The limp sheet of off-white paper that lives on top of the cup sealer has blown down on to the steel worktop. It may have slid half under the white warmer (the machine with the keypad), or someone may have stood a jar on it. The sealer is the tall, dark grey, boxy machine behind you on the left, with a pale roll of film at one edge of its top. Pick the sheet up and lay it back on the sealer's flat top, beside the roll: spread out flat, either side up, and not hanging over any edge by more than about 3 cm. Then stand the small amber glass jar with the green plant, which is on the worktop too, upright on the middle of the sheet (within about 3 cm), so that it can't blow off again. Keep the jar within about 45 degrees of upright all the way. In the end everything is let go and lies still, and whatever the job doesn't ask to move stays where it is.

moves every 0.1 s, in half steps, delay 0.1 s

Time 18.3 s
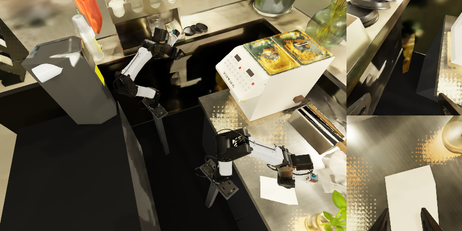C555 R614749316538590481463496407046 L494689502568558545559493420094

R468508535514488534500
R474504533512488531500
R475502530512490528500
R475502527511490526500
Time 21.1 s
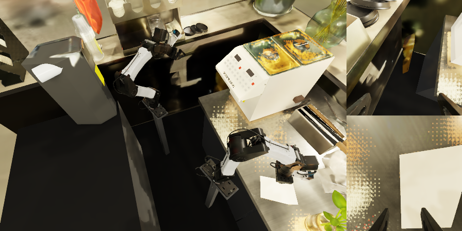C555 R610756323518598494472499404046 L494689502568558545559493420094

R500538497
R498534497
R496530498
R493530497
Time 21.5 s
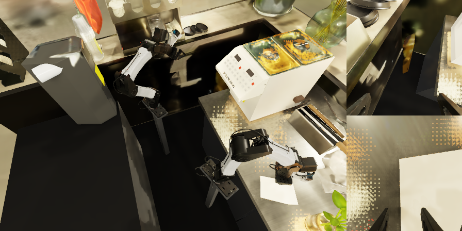C555 R611760323518598494472499404046 L494689502568558545559493420094

R495528496
R493530497
R493528497
R492526499
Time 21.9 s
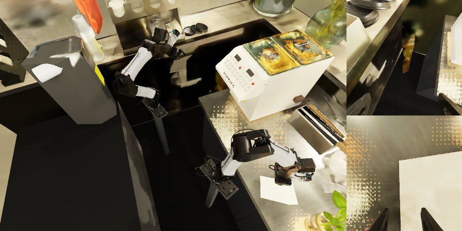C555 R611763323519598494472499404046 L494689502568558545559493420094

R492520499
R490516497
R489514498500502503460
R489514498500502503460
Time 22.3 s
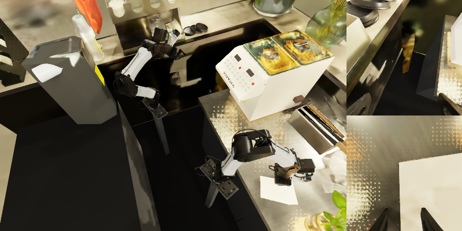C555 R612764323519598494472499404026 L494689502568558545559493420094

R489512498500502503474
R490510497500502503492
R490510497500502503492
R490510497500502503492
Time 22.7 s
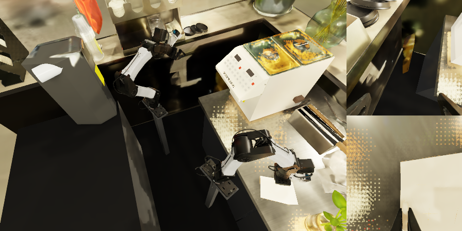C555 R612764323520598495472501404009 L494689502568558545559494419094

R490510497
R490510497
R490510497
R490510497
R490510497
R490510497
R490510497
R490510497
R490510497
R490510497
R490510497
R490510497
R490510497
R490494497 L510492490502504499500
R490478497 L522486482505510497500
R493454505498502501492 L538472463510518493500
R501428512499502498492 L545458453512520489500
R507410517500502493492 L550448453514520488500
R520400532501502484492 L546438451515520482500
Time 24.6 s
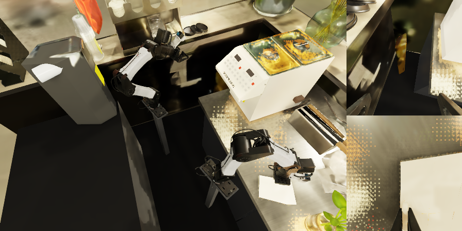C555 R611759324518598495471500404009 L502689494574557536547494412094

R521404547503502480492 L540426450517518478500
R518410556503504480492 L540424445515520477500
R513428542504506485492 L528434463512512479500
R514426544507508483492 L524434461511512478500
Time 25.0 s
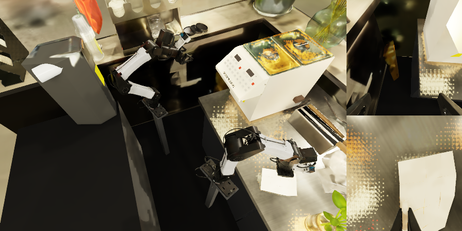C555 R613749332525597497473504404009 L509682483582550526532497405094

R515420548508508480492 L522434455511514478500
R515410563510506476492 L527426437512518475500
R516420550508506477492 L519432455508514477500
R510408559513508474492 L516422442505516472500
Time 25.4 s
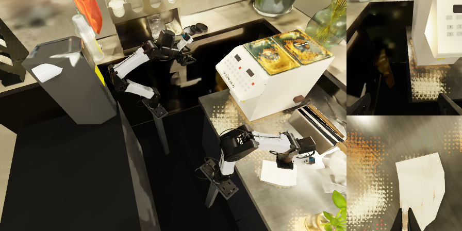C555 R615742340532595500473510404009 L514676473588544517520498402094

R502394572518508473492 L514414426504522468500
R496384581521506471492 L517412410503528466500
R495382577524508471492 L514414419501524467500
R491394563523510477492 L512420438500516468500
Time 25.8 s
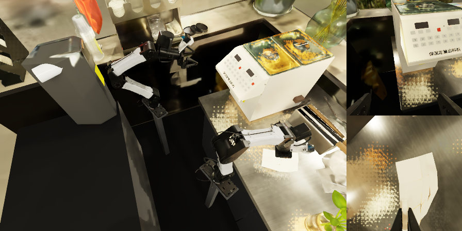C555 R614730351543590508474521406009 L516668459594534502503498400094

R491424543517508483492 L508436463500508476500
R486424542518506485492 L522452465499506478500
R480418544520506483492 L538462463499504478500
R474402557525504480492 L552468449499508478500
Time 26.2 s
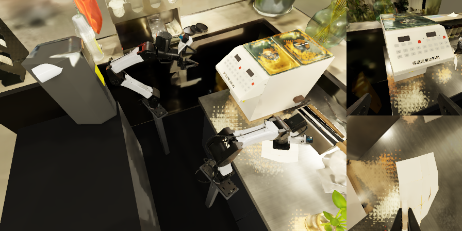C555 R612723359547587514473529408008 L518663451597526494495499400094

R484412543521504481492 L543478467498504484500
R479414539522504482492 L546490468500502486500
R472416537524504486492 L546492461498502484500
R463406548527502483492 L552496439497506482500
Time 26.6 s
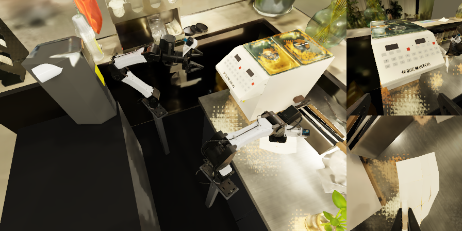C555 R608715366551583521475538411008 L525663443597521488488500401094

R472414537524504486492 L542494456497502485500
R468412535527504486492 L538494456497500485500
R463412531528504488492 L533492450496502483500
R450406537531500488492 L531492436495504482500
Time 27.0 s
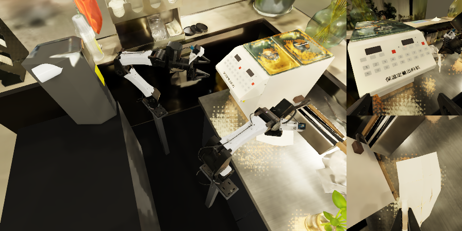C555 R603706372554579529477548415008 L532667432596520483482501402094

R461414528527500486492 L525492453496502483500
R458412524529502489492 L523498452494502485500
R452414522530500491492 L517498444494502485500
R442406529535498490492 L516500430493504483500
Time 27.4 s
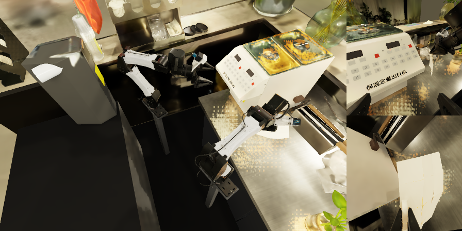C555 R597698377556573538479557421008 L535669422596516477477502403094

R452416519530500491492 L512500445494502487500
R450416513531500493492 L509502450491500487500
R448416510534500496492 L504500446491502487500
R436410513537498496492 L500506431490504485500
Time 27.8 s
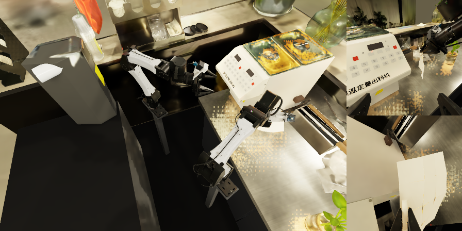C555 R589689381556567548481567428008 L536671410595512472472502404094

R447418508531498495492 L501506446492502489500
R445416502532498497492 L497506451490502490500
R441418495534498500492 L489502449489502488500
R432414494537496501492 L485506440489504488500
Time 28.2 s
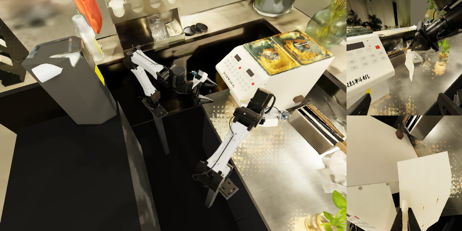C555 R581681383554561558483575437008 L534675399594509467467501406094

R448426492532498500492 L491508455491502491500
R455432488530498501492 L497502475493498493500
R459440487527498503492 L499494491491496494500
R456440487526496502492 L497494492491496494500
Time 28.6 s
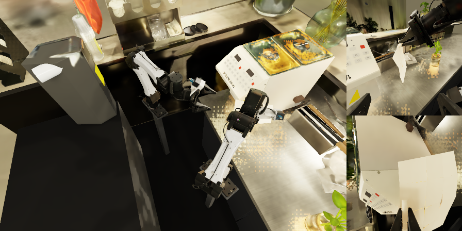C555 R573673382552554566483583446008 L532676392593506464464501407094

R458440488526496502492 L496502488494498495500
R464444487524496500492 L498506490
R471450486522498499492 L500506493
R475454486519498499492
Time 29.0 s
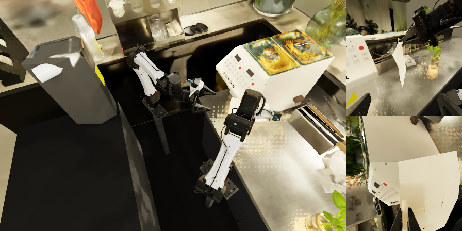C555 R568669382549550571482586452008 L531677390593504463463500407094

R475454488519498499492
R475452486518498497492 L503504500
R475452486518498497492 L503504500
R480454482518500497492 L503504500
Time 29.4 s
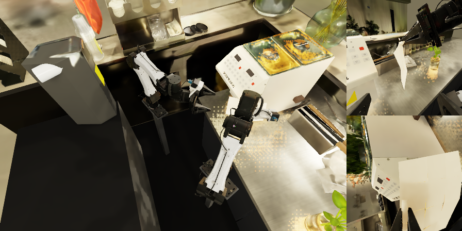C555 R565667382546549574481587455008 L531677390593503464464499407094

R488458484517502496492
R493464483514502495492
R495466486511502495492
R494466487511500495492
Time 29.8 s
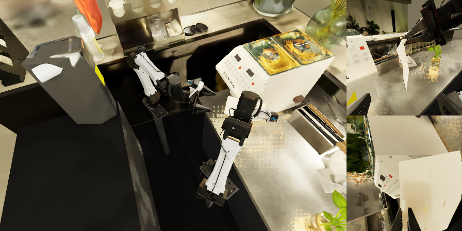C555 R564666381546547575480588457008 L532677390594502465465499406094

R492466489511500495492
R495470489511500495492
R497480492507500495492
R500490497
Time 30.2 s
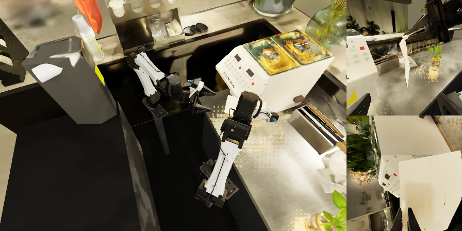C555 R563662379547543577482590460008 L532677390594502465465499406094

R500496503
hold
hold
hold
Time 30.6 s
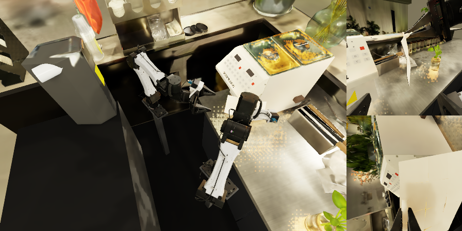C555 R563662379547543577482590461008 L532677390594502465465499406094

hold
hold
hold
hold
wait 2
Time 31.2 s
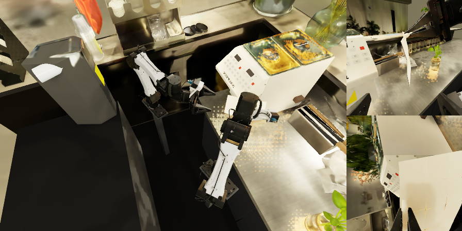C555 R563662379547542577483590461008 L532677390594502465465499406094

hold
hold
hold
L511500492497502502471
L524498486495504503471
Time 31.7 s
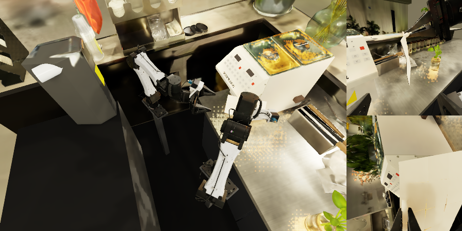C555 R563662380547542577483590461008 L532677390594502465465499406081

L546492475491506504480
L559476473487506502495
L558464474484506499500
L547462477486506498500
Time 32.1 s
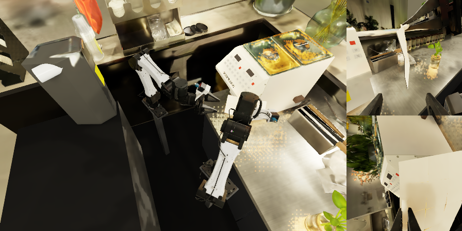C555 R563662380547542577483590461008 L540681386593507464464496407061

L538464481488506496500
L533462484488504494500
L529464489491504494500
L525464490493502493500
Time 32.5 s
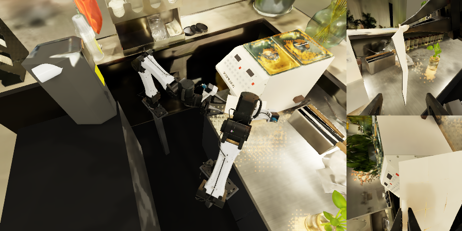C555 R563662380547542577483590461008 L545681383592508462462493408061

L521462492491502491500
L520462493491502491500
L521464495493500493500
L522462497493500493500
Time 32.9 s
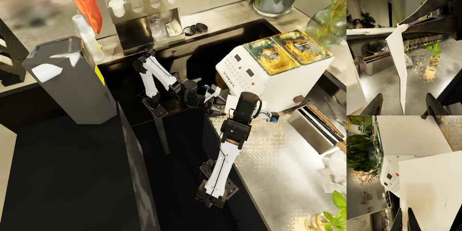C555 R563662380547542577483590461008 L548681382592508461462493408061

L518462497494500492500
L513466501494500492500
L510466500494500492500
L507464500494500492460
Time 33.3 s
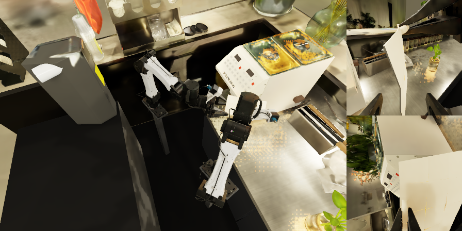C555 R563662380547542577483590461008 L549681381592507461462492408061

L507464500494500492460
L507464503494500492460
L506468501494500492478
L504480502497500495491
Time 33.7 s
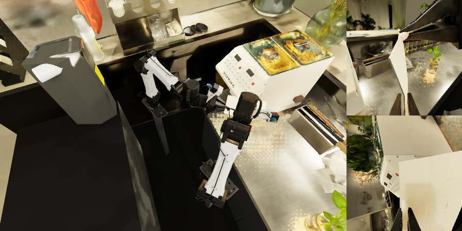C555 R564661380548542577483591461008 L550679381592505461462491408008

L501484502497500495493
R499504498 L501486502498500497493
R499506498 L501488502498500497493
R499506498 L500488503
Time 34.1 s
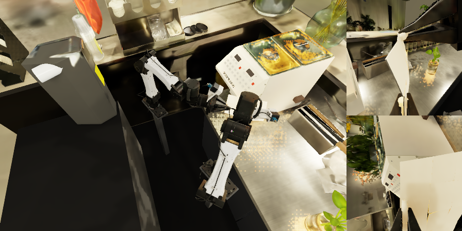C555 R564661380548541577483591462008 L550678381592505461461491408008

R499506498 L500490503
R498506497 L500490503
R498506497 L500490503
R499506498 L500490503
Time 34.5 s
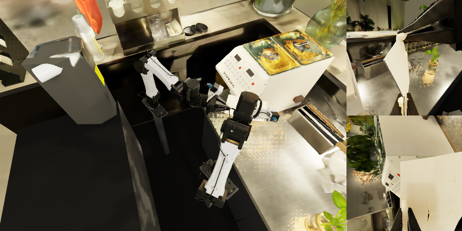C555 R564661380548541577484591462008 L550678381592505460461491409008

R499506498 L500490503
R498506497 L500490503
R499506498 L498490501
R497506500 L498492501
R497506500 L498492501
R499506498 L498492501
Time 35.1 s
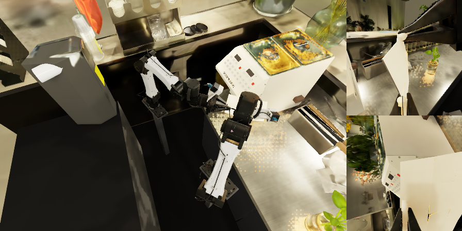C555 R564661380548541577483591462008 L550678381592505460461491408008

R500504497 L500492500
R499504498 L500492500
R497504500 L498492501
R499504498 L500492500
R499504498 L500492500
L500492500
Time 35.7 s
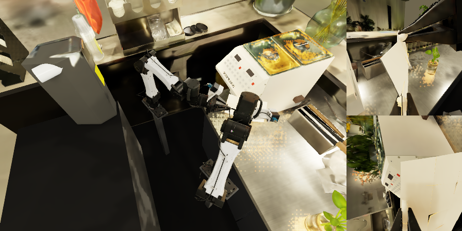C555 R564661380548542577483591461008 L550678381592504460461491408008

L500494500
L500496500
hold
hold
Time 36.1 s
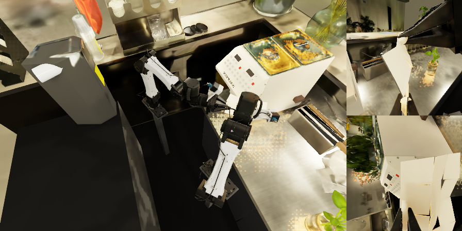C555 R564662380548542577483590461009 L550677381592503460461491409008

hold
hold
R497494500 L501516504503498505493
R500486500508500497492 L502532506507496510493
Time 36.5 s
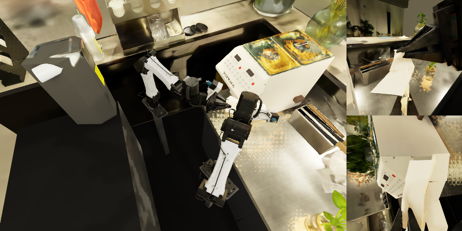C555 R564664379548546575482589458009 L550673380591498459459490409008

R500484500508500497492 L502534506507498510493
R500484500508500497492 L502532506507498510493
R501484502508500497492 L502532506507498510493
R501486502508500497492 L502532506507498510493
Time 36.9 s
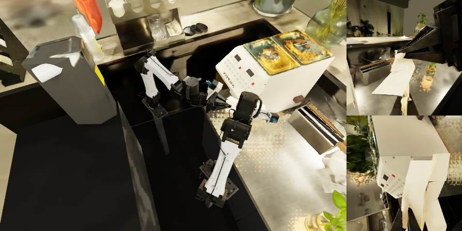C555 R564664379548545575482589458009 L550673380591498459459490409008

R501486502508500497492 L501530504506498508493
R500488503506500498492 L502528503506498508493
R500492503 L502522503503498505493
L502504503
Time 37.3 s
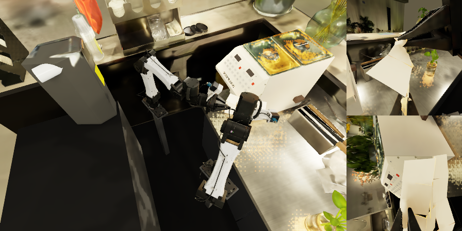C555 R564661379548541577483591462009 L550678381592505461461492408008

R501506502497502502539 L500490497
R501506502497502502539 L497484492497502495493
R503504500498502501528 L498484490497504495493
R506500501 L495488486497506495493
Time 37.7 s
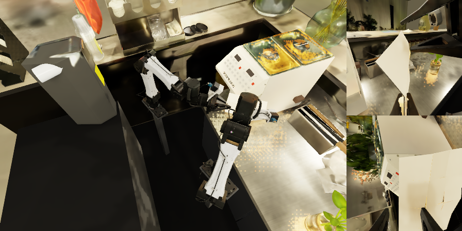C555 R563662379547542578483590461046 L551678383593505463463492407008

R508500501 L495490486498506497493
R507500503 L495494486499506498493
R507498503 L496498488
R509498499 L497500492
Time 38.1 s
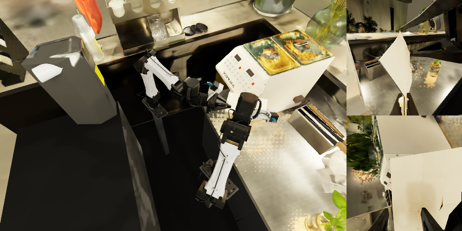C555 R563662380546543578483590461046 L551677382593503463463491408008

R514494492497502500500 L498500494
R518486480 L487494502
R516478474 L474488508
R515478472498494497500 L464472533495498503493
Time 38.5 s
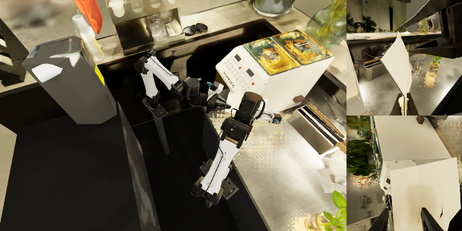C555 R569661377552544573479590461046 L550676382592503461462491408008

R509482479498490494500 L457462557492496506493
R500490490497486495500 L465474561493494507493
R514508492493490490506 L478488569492494513493
R528518495489496488506 L493504573491492519493
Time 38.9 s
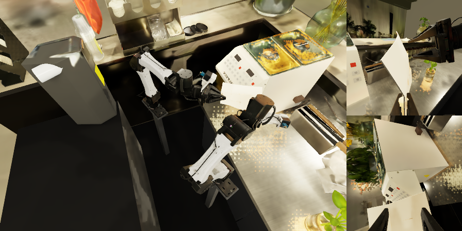C555 R573660373554544571479589461049 L543664389592496462462484409008

R545528491487502485500 L498508580489492522493
R537520496490502485500 L497510558493496517493
R546522492489506481500 L489500557490496517493
R555526488487510478500 L482492562487496516493
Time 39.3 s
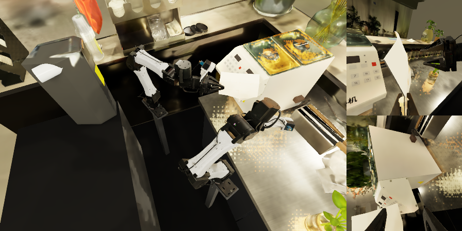C555 R579665371558547566480587455052 L543662400594500466467476409008

R568534479484516477500 L480482575483494517493
R555518481487514478500 L481478563485496513493
R553514475486514476507 L474478560484496512493
R556518472484516474507 L471486560483496514493
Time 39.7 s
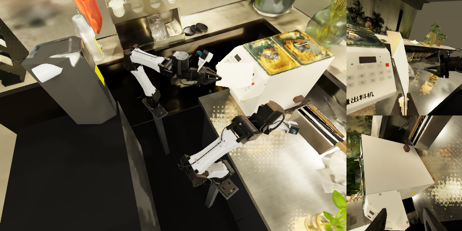C555 R588673369564549558481584450055 L540657410595500469471467410008

R565534464480520475500 L467490572483494517493
R551522471485514479500 L472490557485496513493
R549518465484516477500 L463488555484496512493
R551518461481516477500 L458494554482496515493
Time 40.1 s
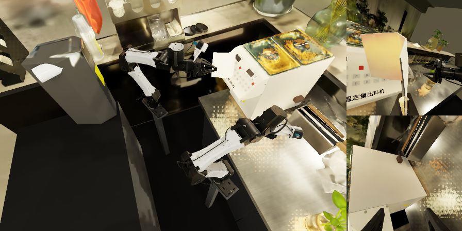C555 R596681364572551548480581444058 L536653420596500472475458413008

R555534454477520477500 L451494566480494517493
R543522464482516481500 L460494550483496514493
R543522460481516479507 L453498548482496513493
R544522454479518481507 L449506546482496515493
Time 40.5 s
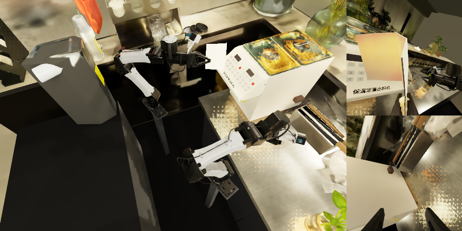C555 R603689359577552536478576438061 L529648429597500475479448417008

R548536444475522481500 L442508556478494518493
R535522456480516482500 L451506542483496514493
R533522453478516483500 L454502542482492513493
R532524445477518482500 L455504544482490515493
